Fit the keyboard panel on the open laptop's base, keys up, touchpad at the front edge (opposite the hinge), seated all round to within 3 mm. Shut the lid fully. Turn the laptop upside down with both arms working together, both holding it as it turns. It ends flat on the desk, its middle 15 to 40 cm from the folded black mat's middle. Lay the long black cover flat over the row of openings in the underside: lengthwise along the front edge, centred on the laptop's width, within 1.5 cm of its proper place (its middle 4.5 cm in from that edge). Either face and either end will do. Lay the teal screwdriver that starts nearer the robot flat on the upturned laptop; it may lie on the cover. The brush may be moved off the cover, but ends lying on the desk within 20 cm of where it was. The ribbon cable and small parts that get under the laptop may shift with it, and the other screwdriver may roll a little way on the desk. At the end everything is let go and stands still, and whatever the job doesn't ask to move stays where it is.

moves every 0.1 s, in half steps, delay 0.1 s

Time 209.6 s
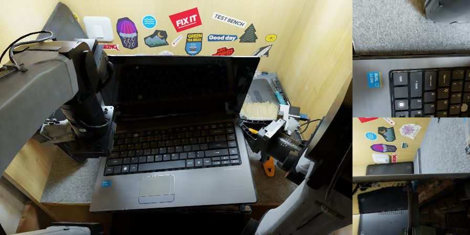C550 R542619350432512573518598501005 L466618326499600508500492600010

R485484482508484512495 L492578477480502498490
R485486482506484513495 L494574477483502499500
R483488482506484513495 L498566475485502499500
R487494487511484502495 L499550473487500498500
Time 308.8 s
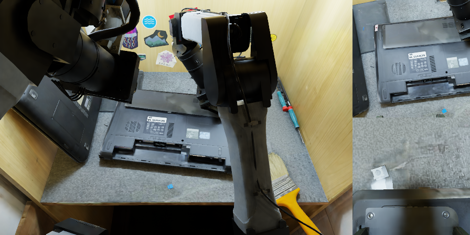C550 R540630371555582482487486402073 L481576337517579559597498475046

R490482527515498506490
R491482524514498504490
R491480524514498504490
R491480524514498504490
R491482524514498504490
R491482524514498504490
R491480524514498504490
R489482525514498504490
R489482525514498504490
R491480524514498504490
R491480524514498504490
R491480524514498504490
R489480525514498504490
R489480525514498504490
R489490531516498505490
R489498535518498504490
R489500535518498504490
R488504527514498504490
R490508520510498503490
R491508516507498502490
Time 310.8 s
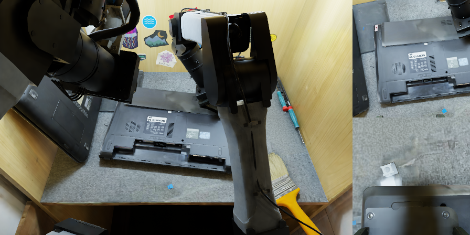C550 R539631373554583485487491401073 L481576337517579559597498475046

R491508516507498502520
R491508516508498504520
R491508511505500503513
R492508501
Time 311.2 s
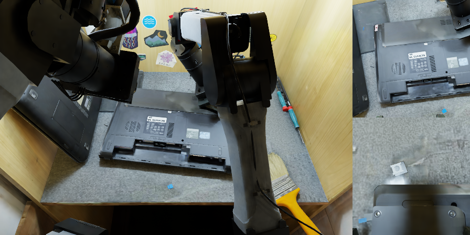C550 R539631375555583489489494401091 L481576337517579559597498475046

R492508501
R490510501
R491502503502502506500
R491492503503502508500
R491492503504502507500
R491494503504502507500
R491494503504502505500
R491492503504502507500
R491494503504502507500
R491494503504502507500
R491494503504502505500
R491494503504502505500
R491494503504502507500
R491494503504502507500
R491494503504502507500
R491494503504504507500
R491494503504502507500
R491460505506502506500
R489430506509502508500
R503428503504496505500
R521438506504488501500
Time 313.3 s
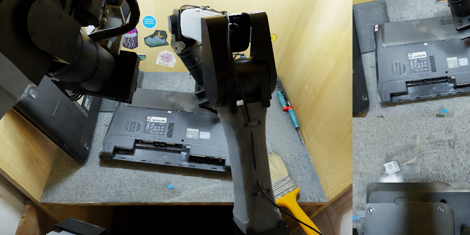C550 R538629374553583485489490401091 L481576337517579559597498475046

R534444499499480498500
R544442493497476497500
R554436492495468497500
R563430491490460497500
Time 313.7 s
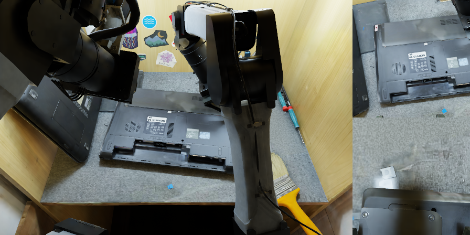C550 R541627371553584484497483401091 L481576337517579559597498475046

R564426489485454494500
R564428489485450492500
R561436488483448493491
R563440485480448492491
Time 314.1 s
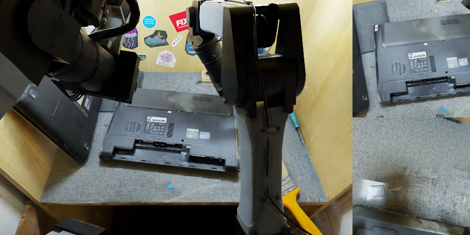C550 R549622367554583485517472406089 L481576337517579559597498475046

R562444483480448492488
R560448484480448490493
R557454483478448491484
R556458483478448491487
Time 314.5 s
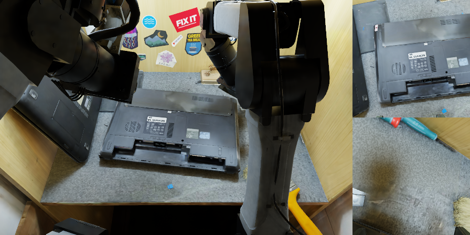C550 R556620363556582487539460417074 L481576337517579559597498475046

R555462481478448491478
R555464481478450491484
R555468481478450491478
R557472481477450489484
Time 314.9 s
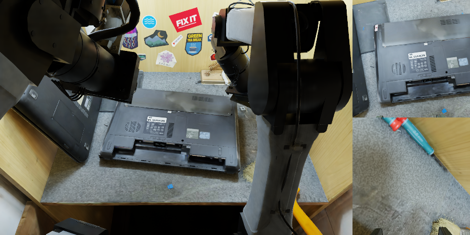C550 R563621360558581489558450436045 L481576337517579559597498475046

R556476479475448489484
R554478478475448489491
R554480478473450490492
R552480478473452490495
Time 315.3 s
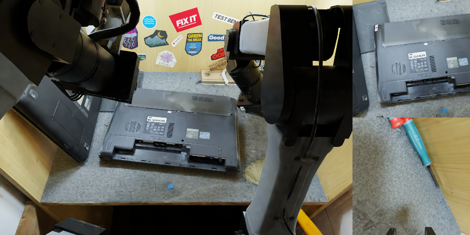C550 R569623356559580492570444455026 L481576337517579559597498475046

R542476486482464489500
R536476488486466490495
R533476493490470491500
R535476490490472491500
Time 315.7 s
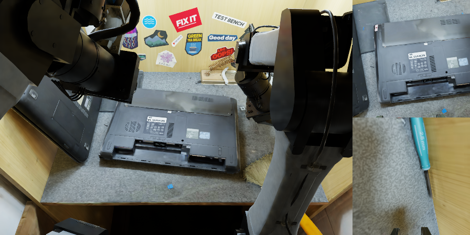C550 R575626353560580495578440480019 L481576337517579559597498475046

R531474492492478490500
R525474494493480492500
R525474498496482493500
R525474498497484492500
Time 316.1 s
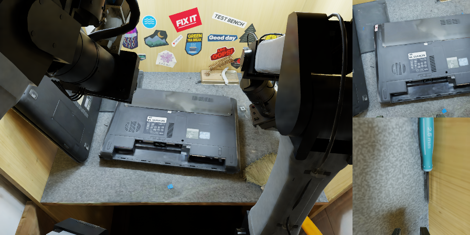C550 R578628351561579495579439495018 L481576337517579559597498475046

R521472499502488493500
R513470506504494494500
R508468512508498493500
R509468514510500492500
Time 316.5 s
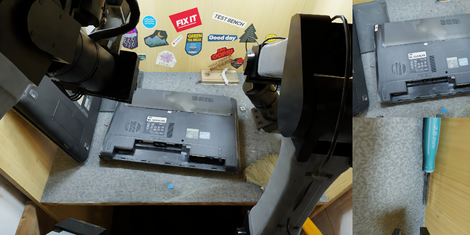C550 R579629350561579496579439502018 L481576337517579559597498475046

R508468512510500492500
R508468512510500492500
R508468512510500492500
R510468511510500492500
R510468511510502492500
R510468511510502492500
R510468511511502494500
R510468511511502494500
R510468511510500492500
R508468512510500492500
R508468512510500492500
R510468511511502494500
R535484516510500486500
R560498522512498479500
R574510513506498475500
R566520495495498480500
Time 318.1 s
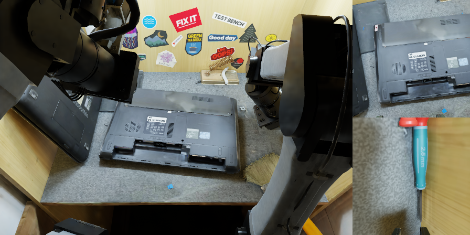C550 R583630355564577503577436497018 L481576337517579559597498475046

R549522490491498486500
R538512493495498491500
R532508495496500493500
R528504497498500494495
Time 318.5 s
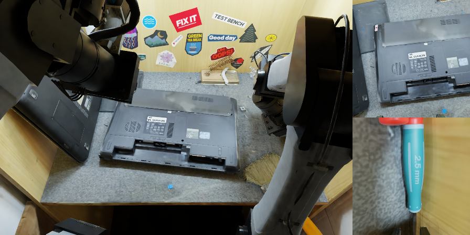C550 R590636354566575502575434500018 L481576337517579559597498475046

R525504498498500494495
R521504495499502496493
R521506493499504496495
R520506491499504496495
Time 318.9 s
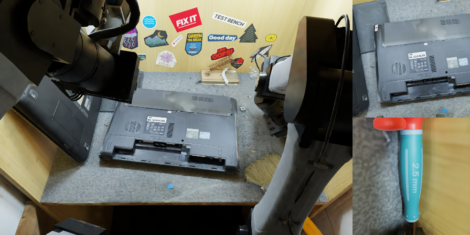C550 R591636355567574503574433501009 L481576337517579559597498475046

R518506492499504498495
R516500490
R514498491
R514498491
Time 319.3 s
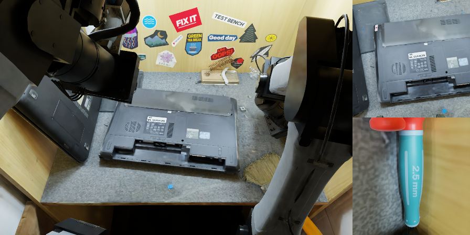C550 R592637355567574503574433501002 L481576337517579559597498475046

R514498491
R501468504505504496500
R490438514513506494500
R474406517515506493500
R462378524520504489500
R474394534526504489500
R494422534528506488500
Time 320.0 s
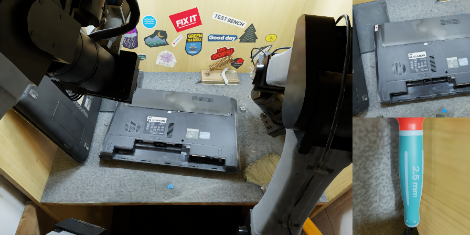C550 R586631352566575499575434505002 L481576337517579559597498475046

R506456519518508492500
R508468510512506492500
R508470510510504492500
R508470510510504492500
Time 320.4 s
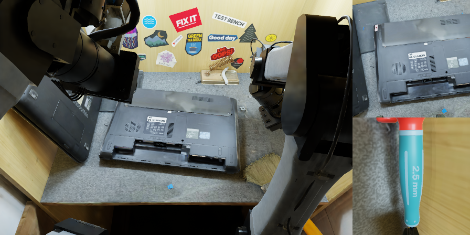C550 R586628354566575501575434502002 L481576337517579558597498475046

R508470512510504492500
R506470513510504492500
R506470513510502492500
R506470513510502492500
R506470513510502492500
R506470513510502492500
R504470513510502492500
R506470511510502492500
R506472511511504494500
R506474511511504494500
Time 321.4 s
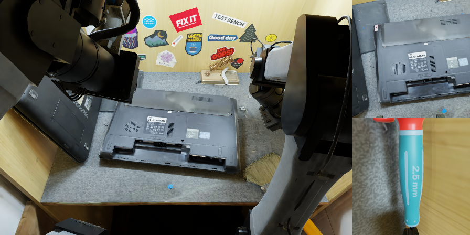C550 R586628354567574501574433502002 L481576337517579558597498475046

R504474511511502496500
R504474511509502497500
R504474511509502497500
R504474511509502497500
R504474511509502497500
R502474512509502497500
R502474512509502497500
R503476509509502497500
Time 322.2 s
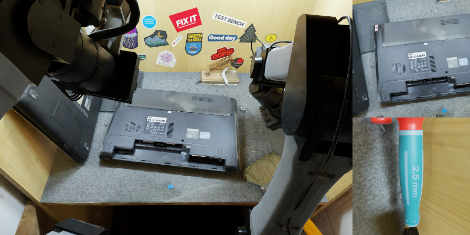C550 R586628354568574501574432501002 L481576337517579558597498475046

R503476509509502497500
R503478508508502497500
R503480508508502497500
R503480508508502497500
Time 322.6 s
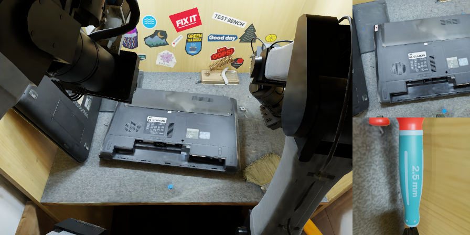C550 R586627354568574502574432500002 L481576337517579558597498475046

R503480508507502496500
R503480508508502497500
R503480508508502497500
R503480508508502497500
R503480508508502497500
R503480508508502497500
R503482508506502498500
R502488506
R501496502
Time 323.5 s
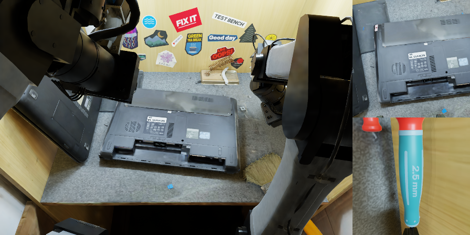C550 R586625355568573503573432498002 L481576337517579558597498475046

hold
hold
R473484503504500505500
R447470505508500512500
R424464507513500519500
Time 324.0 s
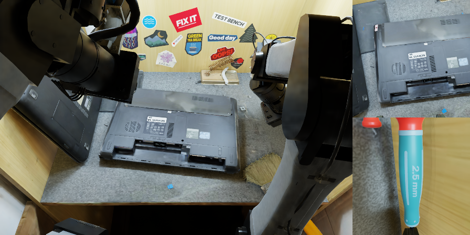C550 R585624354568574502574432499002 L481576337517579558597498475046

R413470506515502526500
R409482499510502530500
R406492496510504535500
R403494495508504537500
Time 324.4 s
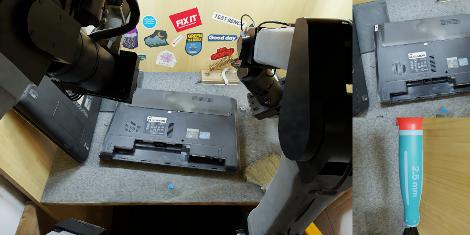C550 R572617353561579504579439498002 L481576337517579558597498475046

R401494494508504537500
R398498492507504540500
R396504491506504542500
R401506489504506543500
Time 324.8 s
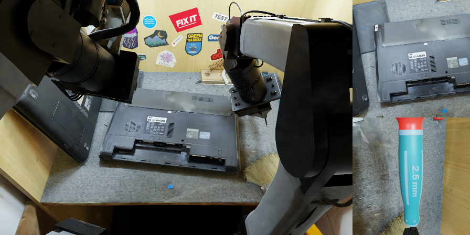C550 R558615351548588506588452496002 L481576337517579558597498475046

R401514483502506544500
R399520475498504545500
R406524471498504543500
R410530471495502542500
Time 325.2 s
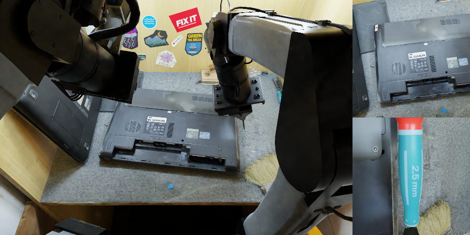C550 R545616350532595508595469493002 L481576337517579558597498475046

R418536471495502540500
R424538475493502536500
R435534476494500532500
R452526478494500525500
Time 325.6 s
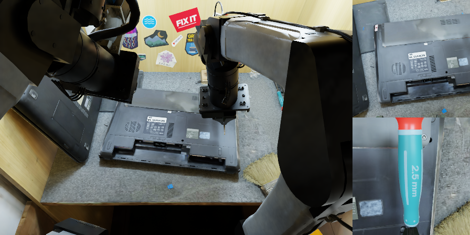C550 R534618348516598509598485492002 L481576337517579558597498475046

R459524478493500522500
R461522479494500519500
R461524479493498517500
R465522478493498517500
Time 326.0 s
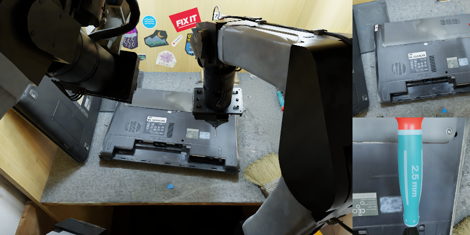C550 R529620347509599510599492491002 L481576337517579558597498475046

R468522479493498517500
R473520482492498513500
R482518485492496509500
R492518490491496505500
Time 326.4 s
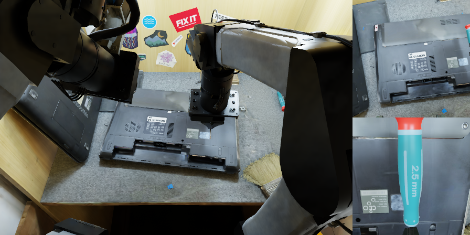C550 R527620346504599510599496490002 L481576337517579558597498475046

R494518489491496503500
R494518489491496503500
R492518490491496505500
R492518490491496505500
R492518490491496505500
R490518489491496505500
R490518489491494505500
R490518489491496505500
R492518490491496505500
R492518490491496505500
R490518489491496505500
R490518489491496505500
R490518489491496505500
R488534483490496508500
R482548479487496511500
R485548475486496509500
R485548475485498507500
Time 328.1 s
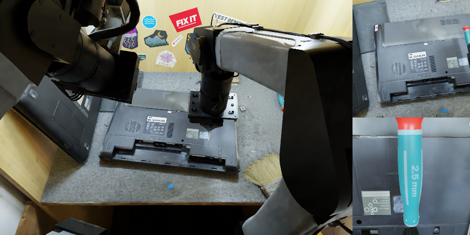C550 R526622346503600509600498490002 L481576337517579558597498475046

R485548475485498507500
R488546477485498507500
R489544479487498506500
R490542482489498504500
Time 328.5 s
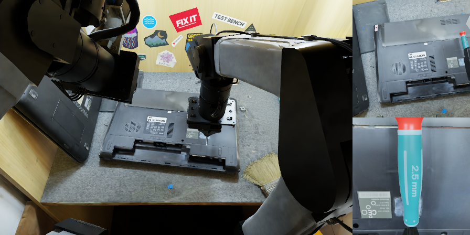C550 R525626345500600508600500491002 L481576337517579558597498475046

R494540481489498504500
R494538481488498502500
R494536481488498502500
R494532481488498502518
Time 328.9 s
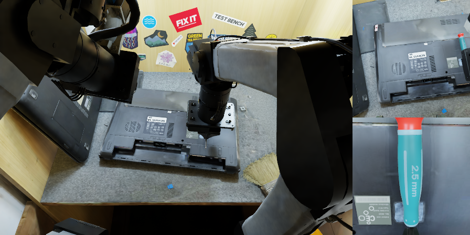C550 R525628345500600507600501491002 L481576337517579558597498475046

R494528481489498504518
R494526483491498503511
R494526483491498503500
R494526483491498503500
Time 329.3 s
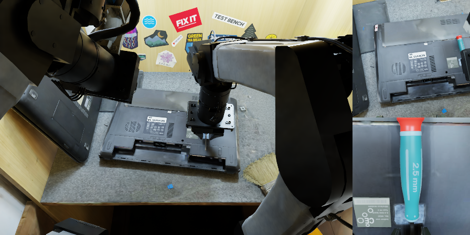C550 R525629345500600507600501491019 L481576337517579558597498475046

R494524483491498503500
R495518485492498501500
R498514488494498500500
R496512489494498502500
R496514489492498503500
R496514489492498503500
R496514489492498503500
R494514489492498503500
R494514489492498503500
R496512489494498502500
R496514489494498500500
R496514489494498500500
R496512489494498502500
R496512489494498502500
R496512489494498502500
R496514489494498500500
R497474491496498501508
R496434495499498503508
R509438489501492502508
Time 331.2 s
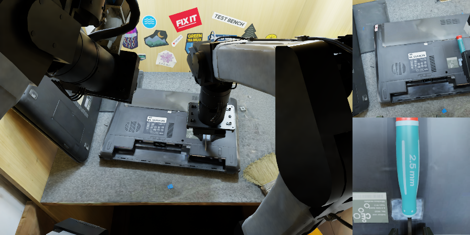C550 R525628342501600503600499491025 L481576337517579558597498475046

R524458483507486502500
R540486461499480498505
R549504445492478496500
R557506436490472495512
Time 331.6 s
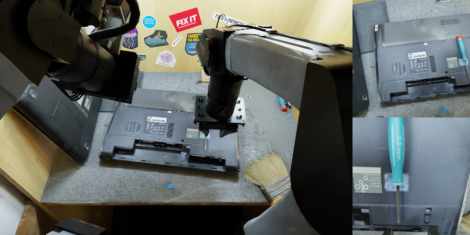C550 R529620339501600505600500495032 L481576337517579558597498475046

R562502435492468494511
R559498442496468493506
R559502442496464493513
R564508438493462492513
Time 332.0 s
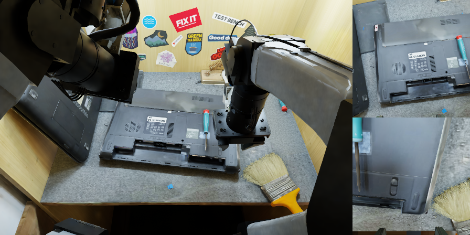C550 R539619330502600502600498505046 L481576337517579558597498475046

R560510442493464492506
R560514440493462492507
R561518437493462492506
R555518439491462492500
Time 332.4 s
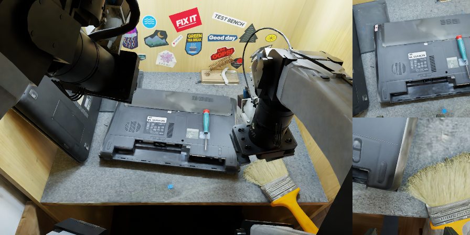C550 R549620321505600502598495517060 L481576337517579558597498475046

R556520441491460492500
R555524443492460494500
R552524449494460494500
R531518468496466495500
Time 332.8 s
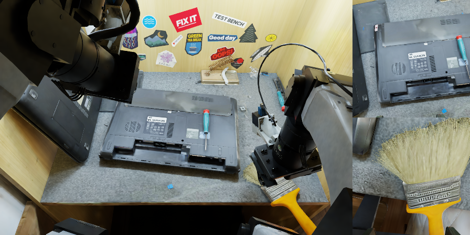C550 R559622312508600501596493529061 L481576337517579558597498475046

R525518473495470497500
R525518473495474497500
R525520473496476499500
R519518477497478499500
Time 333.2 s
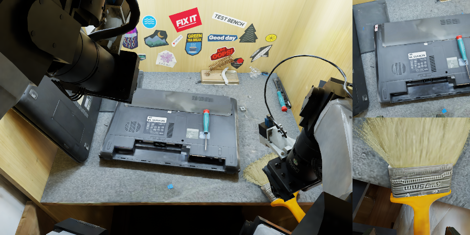C550 R564623308510600501592490538061 L481576337517579558597498475046

R511516482496482499500
R507514483496484501500
R507514483496486501500
R509516482498486501500
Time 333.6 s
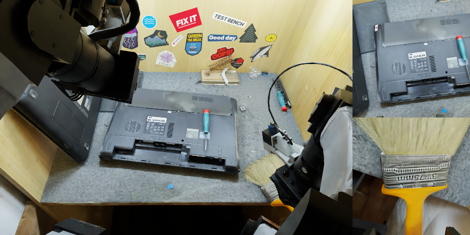C550 R567624306511599502589490544061 L481576337517579558597498475046

R507516483498486501500
R502514489497488503500
R498510494497492503500
R495508497496494506500
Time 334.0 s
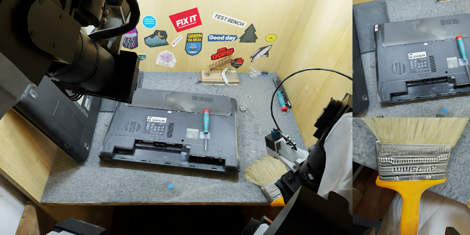C550 R569624304512599502587489547061 L481576337517579558597498475046

R495508497496496506500
R496508499497496505500
R496506499
R496506499
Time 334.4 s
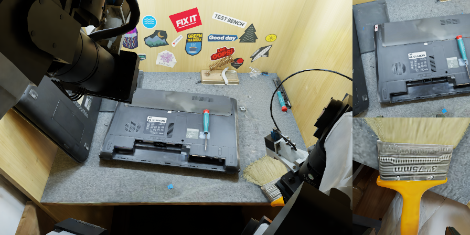C550 R569625304511599501587490548061 L481576337517579558597498475046

R496506499
R496506499
R496506499
R496506499
R496506499
R496504499
R496504499
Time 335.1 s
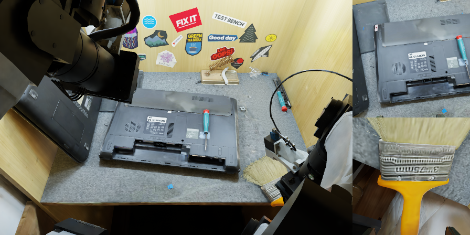C550 R569625304511599501586490549061 L481576337517579558597498475046

R497504499
R497504499
R497504499
R496504499
R496504499
R497504499
R497504499
R497504499
R498530494499508503494
R501552489497514505494
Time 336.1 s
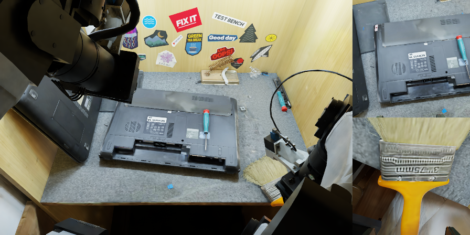C550 R569626304510599501586490549060 L481576337517579558597498475046

R496562482496516506500
R496542487497514505500
R497534492499508503495
R501532497501504502495
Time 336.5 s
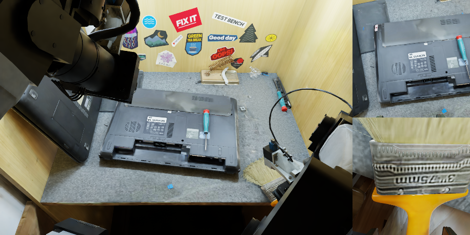C550 R569634303509600499589492545055 L481576337517579558597498475046

R498532494
R496526495499500503494
R497522497499498503494
R497520497
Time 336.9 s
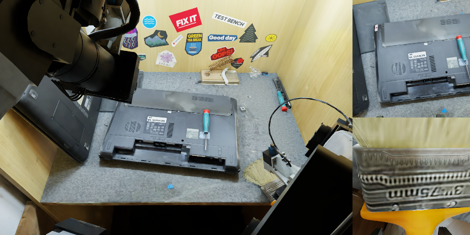C550 R570638303509600500589492544048 L481576337517579558597498475046

R497514497499500503484
R497508497499500503492
R497506497500500500484
R497504497500500500484
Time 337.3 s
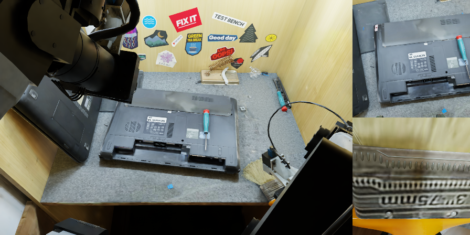C550 R570640302508600499589493544032 L481576337517579558597498475046

R495504497500500500484
R495502497498500501484
R495504497498500501492
R497502497498500501492
